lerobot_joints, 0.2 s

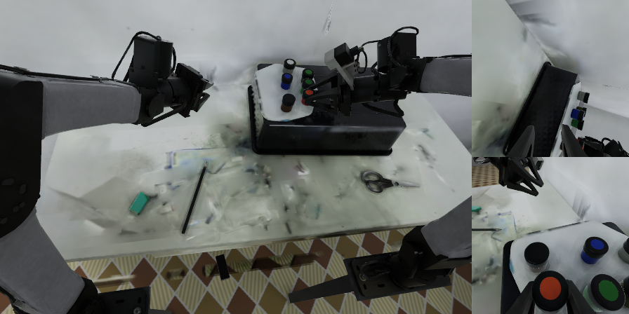R joints -4 99 63 -20 -59 -55, 392 -188 151, 34 84 -42, 93 -36 2, 32. L joints -23 106 64 10 21 -78, 449 60 134, 59 -63 -50, 34 -37 87, 30. Camera -27 80 567, 53 -13 -84, -14 -99 6
{"right_j1.pos": -4.3, "right_j2.pos": 98.8, "right_j3.pos": 62.6, "right_j4.pos": -20.4, "right_j5.pos": -59.2, "right_j6.pos": -55.1, "right_grip.pos": 34, "left_j1.pos": -22.5, "left_j2.pos": 105.6, "left_j3.pos": 64.1, "left_j4.pos": 10.0, "left_j5.pos": 21.1, "left_j6.pos": -77.8, "left_grip.pos": 32}

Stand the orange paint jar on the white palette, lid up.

{"right_j1.pos": -3.6, "right_j2.pos": 102.3, "right_j3.pos": 61.1, "right_j4.pos": -16.7, "right_j5.pos": -61.0, "right_j6.pos": -54.9, "right_grip.pos": 28, "left_j1.pos": -22.5, "left_j2.pos": 105.6, "left_j3.pos": 64.1, "left_j4.pos": 10.0, "left_j5.pos": 21.1, "left_j6.pos": -77.8, "left_grip.pos": 33}
